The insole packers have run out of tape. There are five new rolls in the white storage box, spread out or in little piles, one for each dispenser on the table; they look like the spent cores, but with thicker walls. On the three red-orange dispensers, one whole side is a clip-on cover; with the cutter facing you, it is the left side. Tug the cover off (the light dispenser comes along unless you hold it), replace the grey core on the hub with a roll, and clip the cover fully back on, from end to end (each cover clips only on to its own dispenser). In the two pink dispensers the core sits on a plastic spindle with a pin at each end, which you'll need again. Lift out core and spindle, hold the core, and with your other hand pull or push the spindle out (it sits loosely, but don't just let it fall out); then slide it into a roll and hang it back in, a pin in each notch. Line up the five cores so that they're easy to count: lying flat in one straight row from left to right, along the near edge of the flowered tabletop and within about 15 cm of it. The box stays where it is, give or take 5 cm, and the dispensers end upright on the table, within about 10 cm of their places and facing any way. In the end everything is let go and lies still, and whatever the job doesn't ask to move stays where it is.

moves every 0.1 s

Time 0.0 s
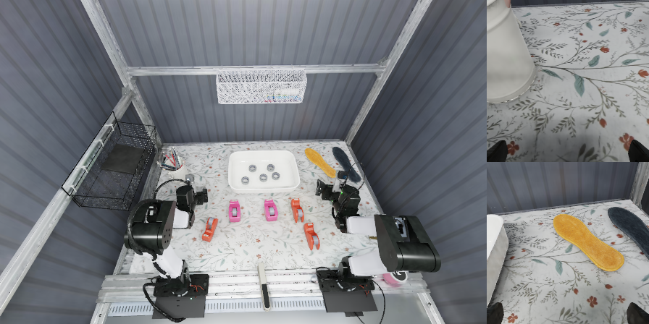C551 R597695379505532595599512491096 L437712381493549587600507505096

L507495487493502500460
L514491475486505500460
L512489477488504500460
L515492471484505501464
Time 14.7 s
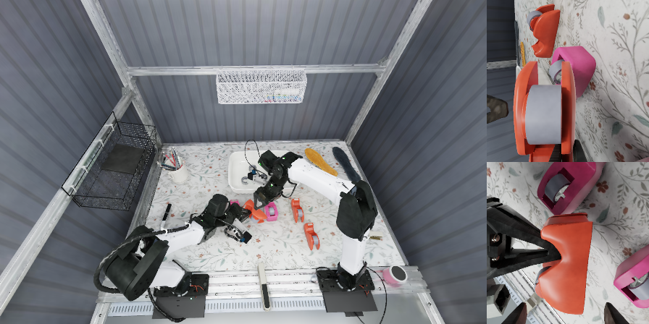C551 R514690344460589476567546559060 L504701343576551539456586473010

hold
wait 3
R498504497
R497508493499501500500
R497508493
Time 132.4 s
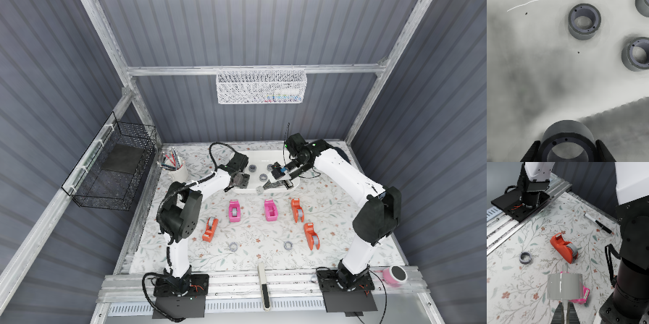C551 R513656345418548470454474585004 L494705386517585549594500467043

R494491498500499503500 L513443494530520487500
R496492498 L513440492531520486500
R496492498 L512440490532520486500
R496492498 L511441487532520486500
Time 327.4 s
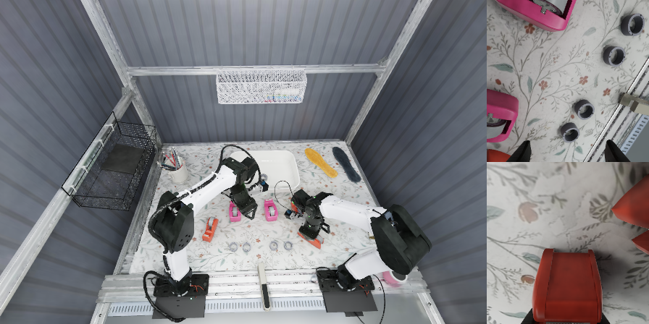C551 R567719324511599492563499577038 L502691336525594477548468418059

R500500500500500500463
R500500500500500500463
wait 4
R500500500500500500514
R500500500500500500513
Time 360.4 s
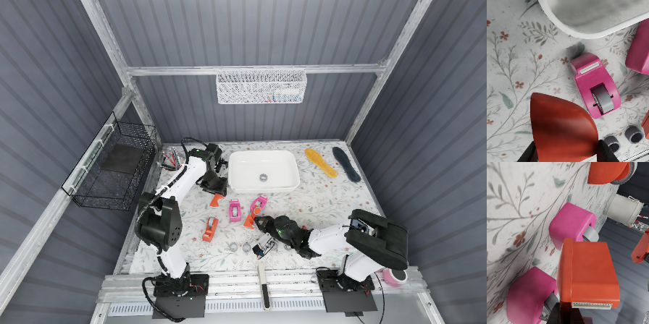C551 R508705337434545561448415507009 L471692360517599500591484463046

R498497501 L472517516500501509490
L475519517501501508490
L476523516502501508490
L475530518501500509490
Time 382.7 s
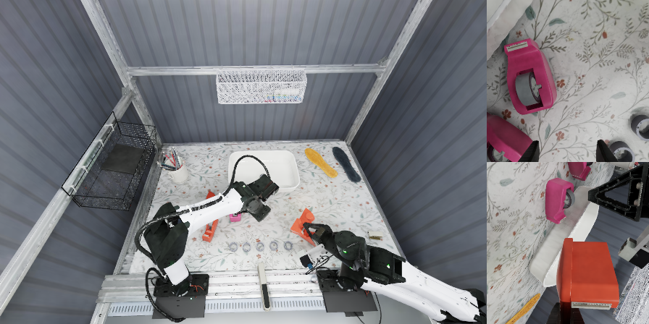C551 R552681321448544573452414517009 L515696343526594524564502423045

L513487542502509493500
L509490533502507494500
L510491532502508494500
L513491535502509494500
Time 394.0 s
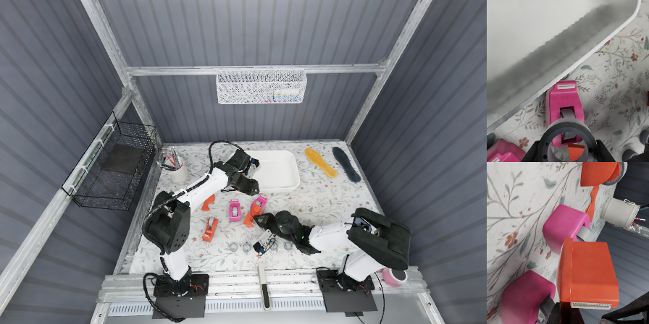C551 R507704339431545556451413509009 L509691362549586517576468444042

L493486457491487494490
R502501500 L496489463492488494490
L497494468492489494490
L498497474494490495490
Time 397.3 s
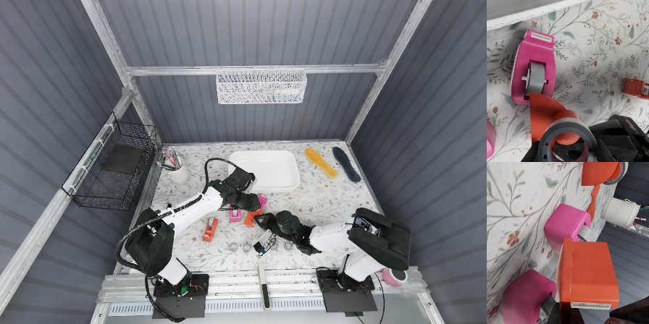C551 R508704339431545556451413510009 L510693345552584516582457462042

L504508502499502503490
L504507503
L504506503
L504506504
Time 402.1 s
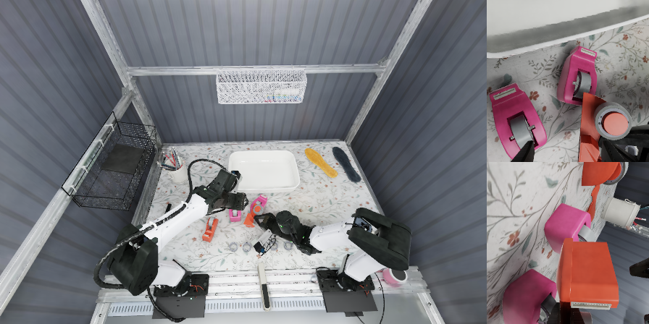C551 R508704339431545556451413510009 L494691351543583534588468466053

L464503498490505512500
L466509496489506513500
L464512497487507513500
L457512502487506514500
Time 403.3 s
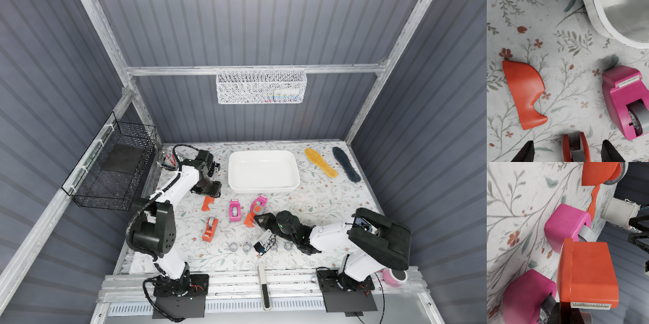C551 R508704339431545556451413510009 L463699363515598513594490466053

L473520506490503511500
L481521502491503510500
L490520501492503509500
L494522504492503508500
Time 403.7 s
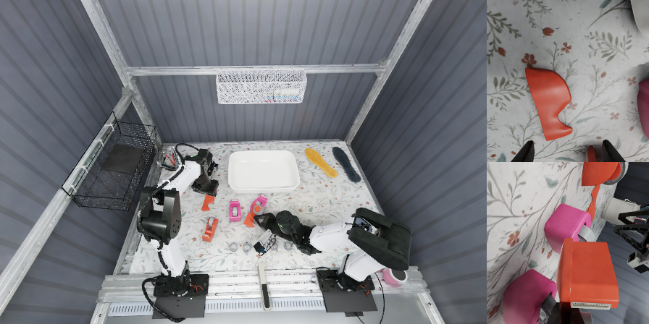C551 R508704339431545556451413510009 L458706368506600507594497466053

L495522503492502508500
L495518501493502507500
L497511499495502505500
L498509497496501503500
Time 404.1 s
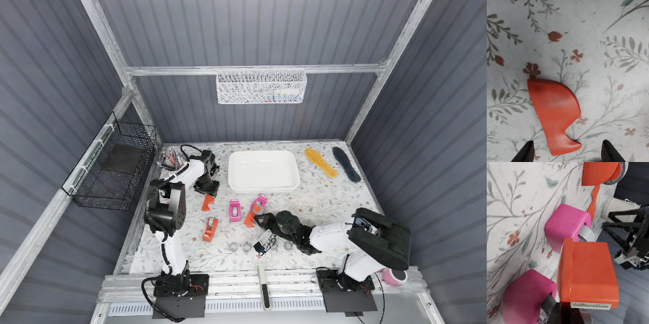C551 R508704339431545556451413510009 L457711370501600504594501465053

L498509496496501502500
L499511495496501502500
L499513494495501502500
L499514492495501502500
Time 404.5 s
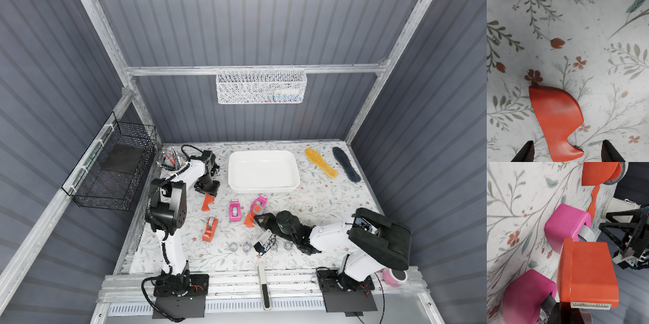C551 R508704339431545556451413510009 L457713371500600504594501465053

L499514491495501502500
L499512490495501502500
L498510488494501502500
L498509487494501502500
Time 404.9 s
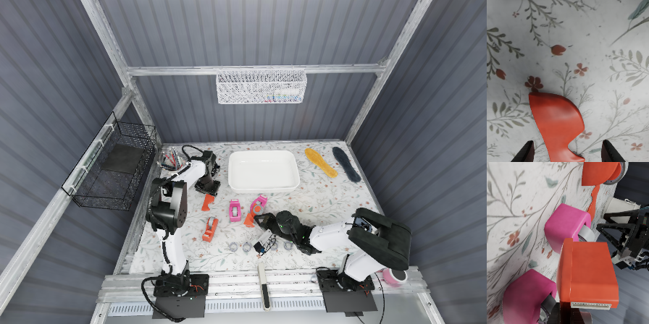C551 R508704339431545556451413510009 L457714372500600506594502465053

L498509486493501502500
L498509486493501502500
L498509486493501502500
L498508487494501501500
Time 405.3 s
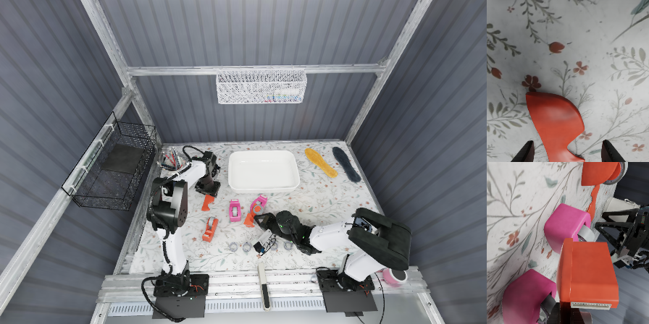C551 R508704339431545556451413510009 L457716371499600504594502465053

L498505489495501501500
L499501493497500500500
L500500497
hold
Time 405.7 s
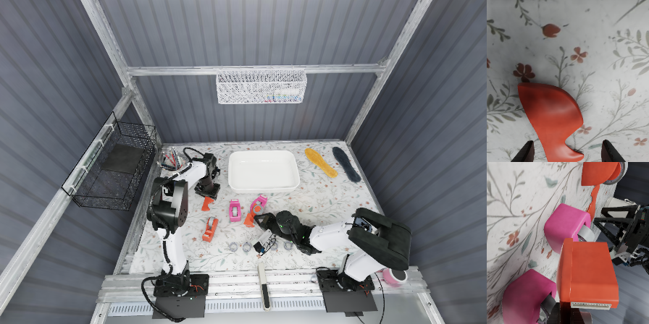C551 R508704339431545556451413510009 L456716369498600500593501464053

hold
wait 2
L497501502500494500506
L494502502500488500506
L492502503500482501500
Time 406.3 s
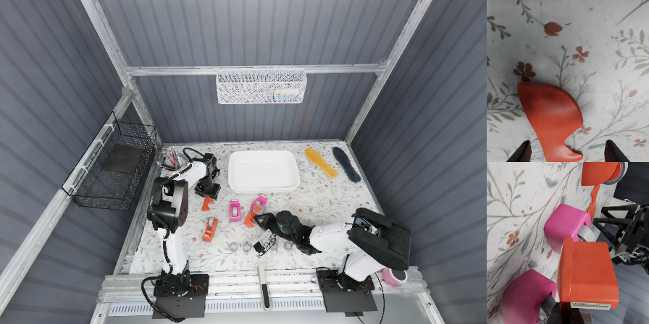C551 R508704339431545556451413510009 L456717369498600499595501468059

L491503503501479501500
L491506504501483500500
L493509503501488500500
L495509504501492500500
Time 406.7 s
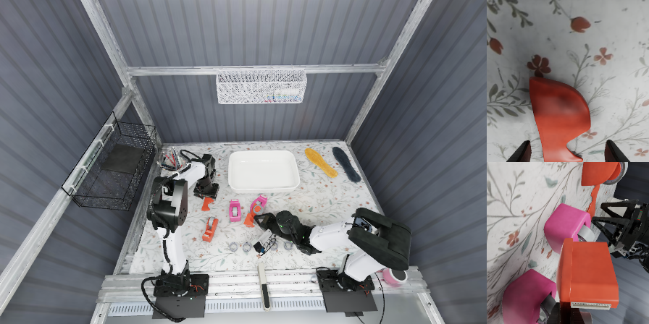C551 R508704339431545556451413510009 L455718368498600498598501481059

L498509504501495500500
L498508505502496500500
L498509505502497500500
L498507504502497500500
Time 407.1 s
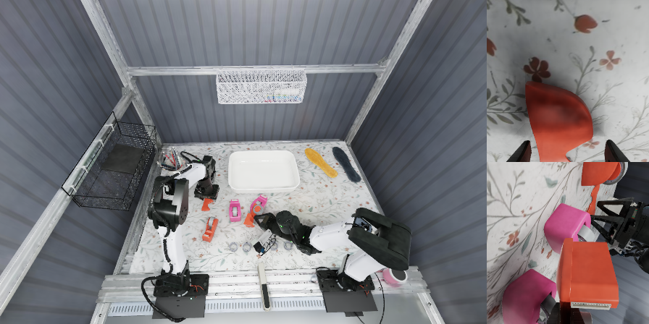C551 R508704339431545556451413510009 L455721368498600498598501482059

L498504505502497500500
L498501505502497500500
L498500505502498500500
L498502505502498500500
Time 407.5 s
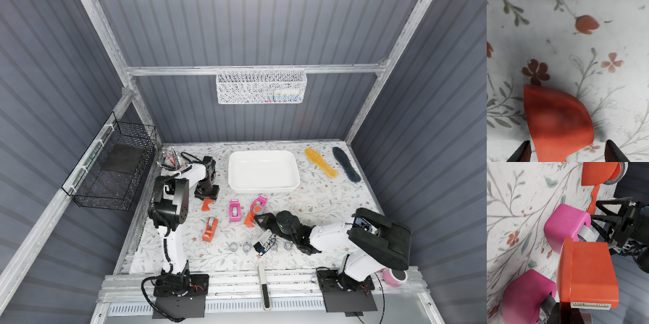C551 R508704339431545556451413510009 L455722368498600498598501482059

L498503505502498500500
L498505504
L497506502
L497505502
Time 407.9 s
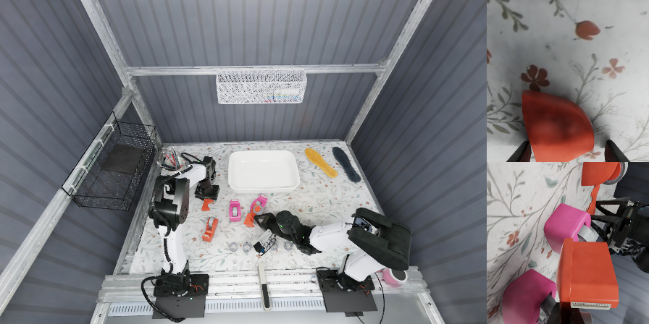C551 R508704339431545556451413510009 L455723369498600499598501482059

L497503502
L498501503
L498501503
L498501503
L498501503
L498501503
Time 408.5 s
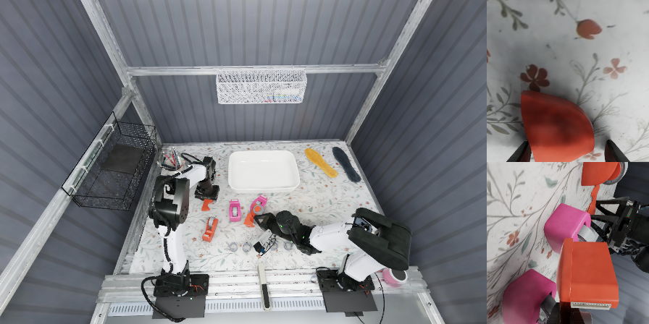C551 R508704339431545556451413510009 L455723369498600499599501483059

L498501503
L498501502
L498501501
L497501501
L498501501
L498501501
L498501500
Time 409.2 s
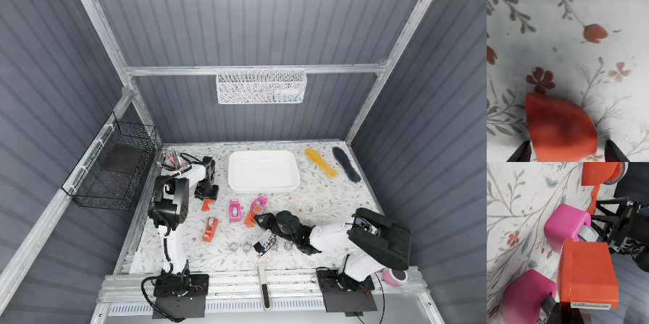C551 R508704339431545556451413510009 L454723369498600499599502484059

hold
hold
hold
L500501499500500500460
L500501499500500500460
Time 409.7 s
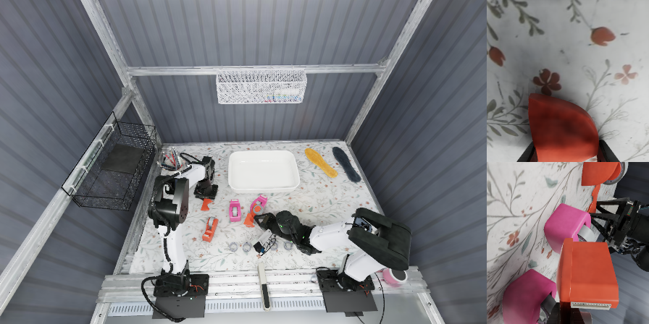C551 R508704339431545556451413510009 L453723370497600500599503485047

L502501498499500499460
L503501498499500499460
L503501498499500499460
L503501498
L503501498
L503495498
L504489498
L505483498500501498490
L506478498
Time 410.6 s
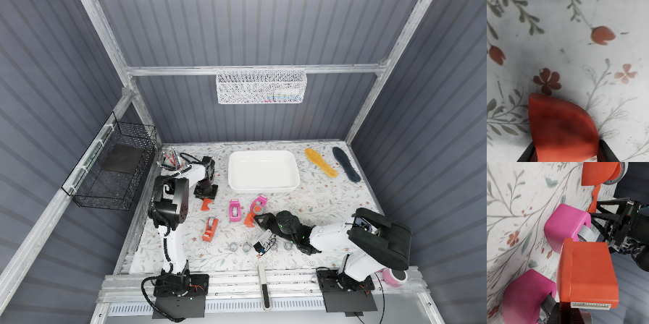C551 R508704339431545556451413510009 L453723369497600499599503485047

L519461496500503494490
L532444495501505490490
L544432493503507486490
L553426488504508483490
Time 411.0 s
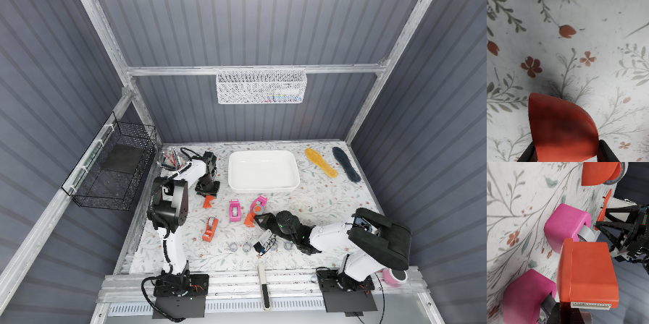C551 R508704339431545556451413510009 L459713369503600499598497481047

L541443487502506486490
L541448481501506486490
L544450477500506486490
L553444473501506484490
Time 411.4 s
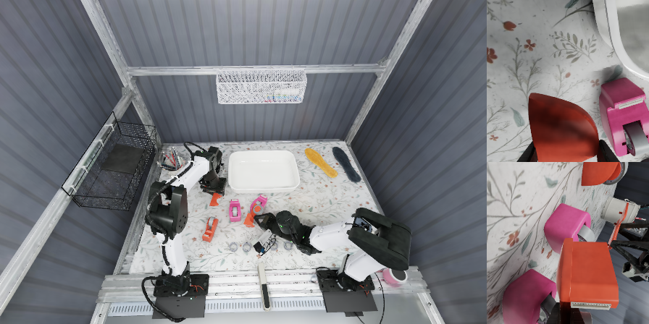C551 R508704339431545556451413510009 L470702365513599498596487475047

L561437472503507482490
L546449478503505485490
L539457477502503487490
L537463476501503488490
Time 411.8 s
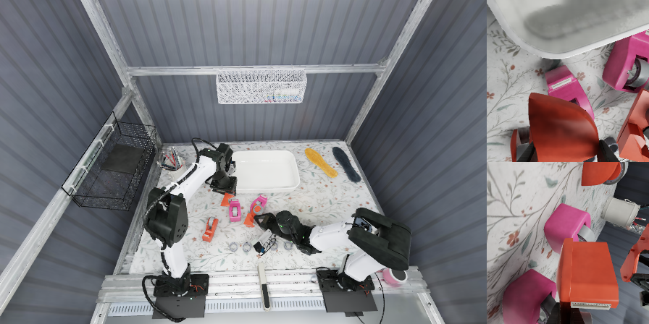C551 R508704339431545556451413510009 L483692359523597499593478470047

L539463475501503487490
L545466470502505485490
L546470468503505484490
L540476469503504485490
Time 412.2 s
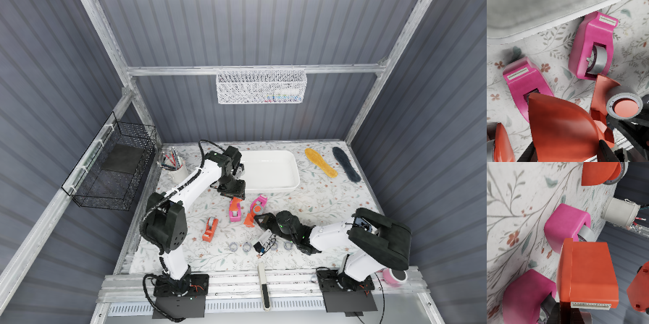C551 R508704339431545556451413510009 L494688351530595497589471466047

L532489473502504486490
L525497480503503487490
L520500484503503488490
L520497488504503488490
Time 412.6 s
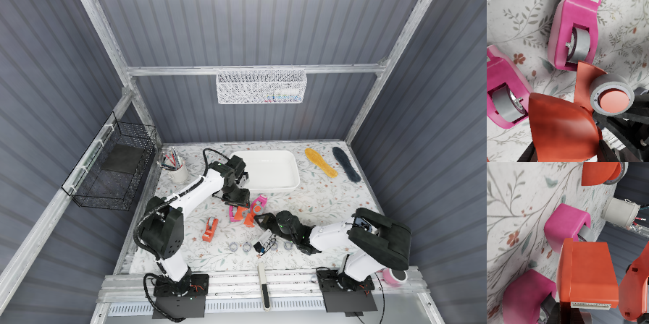C551 R508704339431545556451413510009 L498694345535594494587465465047

L520491492505503488490
L519488494505503489490
L518487496505502490490
L517487496504502491490
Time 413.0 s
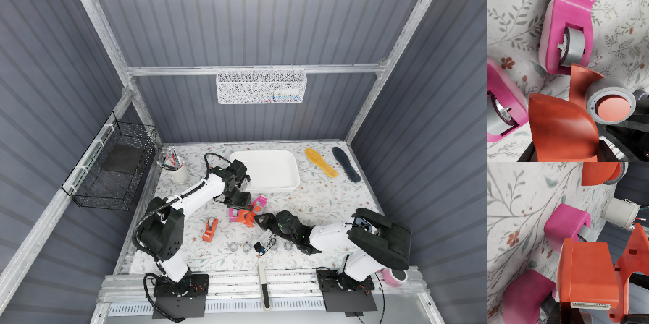C551 R508704339431545556451413510009 L500697344538592495586463464047

L516488495504502492490
L516488495503502493490
L515489495503502493490
L514487496503502493490
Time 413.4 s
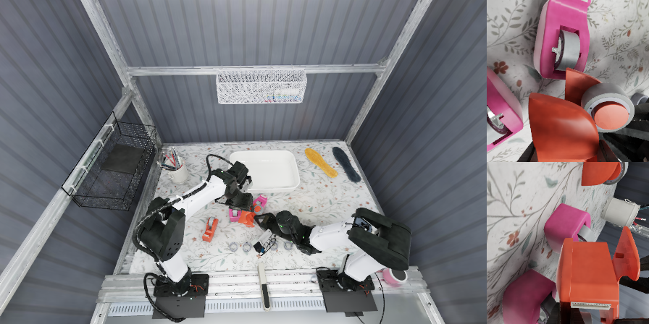C551 R508704339431545556451413510009 L502698344539592496585462464047

L512487496502502494490
L511485496502503494490
L510485495502503494490
L510485495502503494490
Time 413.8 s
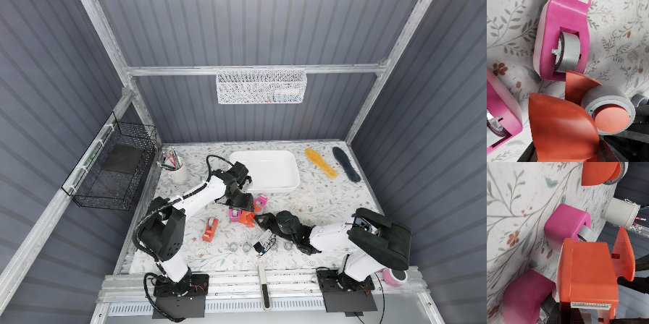C551 R508704339431545556451413510009 L502699344540592497585462464047

L510485495502503494490
L509486496502502495490
L506487497502501496490
L504492499
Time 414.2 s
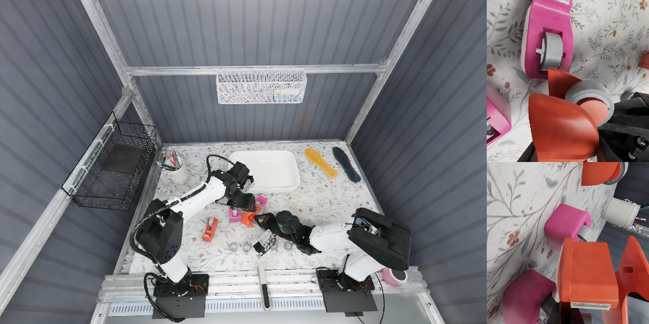C551 R508704339431545556451413510009 L504696342543590497583459461047

L502496501
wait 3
L501501501
L502503501
L502504501501501501490
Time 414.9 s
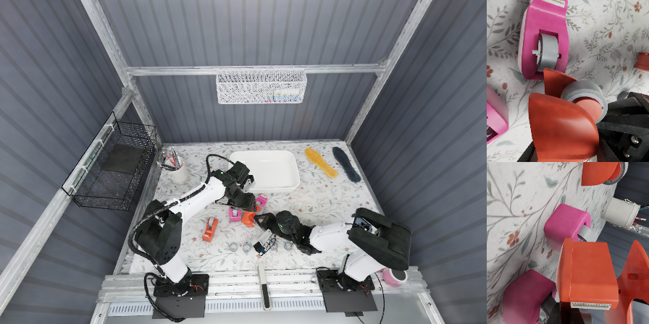C551 R508704339431545556451413510009 L505695342544590498582458461047

L502505501
L501507501
L501508501
L501509501
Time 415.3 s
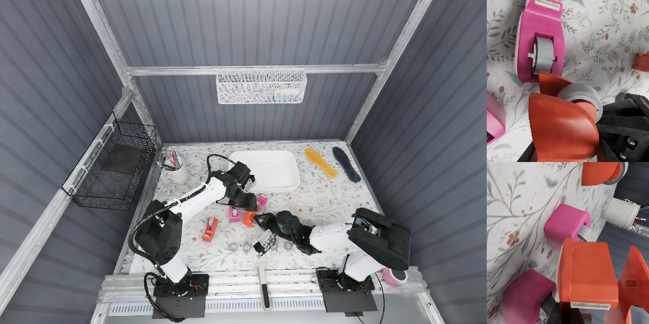C551 R508704339431545556451413510009 L506695342545589498581458460047

L500511500
L499512500
L499513500499500503490
L498514499499500503490
